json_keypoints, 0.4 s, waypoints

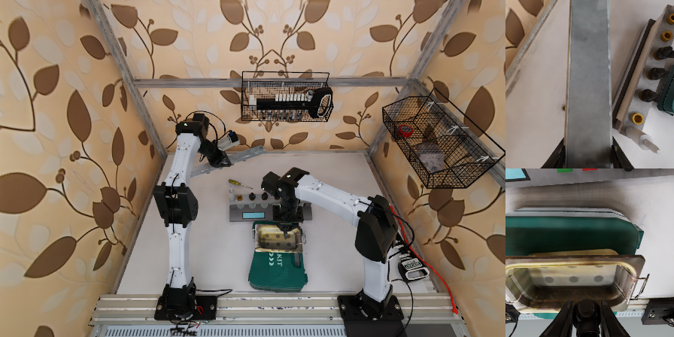R 231 -39 131, -13 0 -99, -5 -100 1, 27. L 482 186 223, 22 -52 -82, -91 -42 3, 38. Camera -144 71 879, 67 1 -75, 0 -100 -1
{"right": {"points": [246.6, -38.6, 250.4, 232.7, -15.3, 131.1, 230.2, -62.1, 131.5]}, "left": {"points": [456.2, 248.8, 321.4, 456.0, 174.0, 223.3, 508.3, 198.1, 221.8]}}

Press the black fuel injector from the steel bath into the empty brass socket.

{"right": {"points": [239.0, -46.1, 281.5, 274.2, -36.6, 166.7, 273.3, -56.5, 166.5]}, "left": {"points": [456.5, 248.4, 321.8, 473.0, 181.5, 223.1, 491.2, 189.8, 222.5]}}
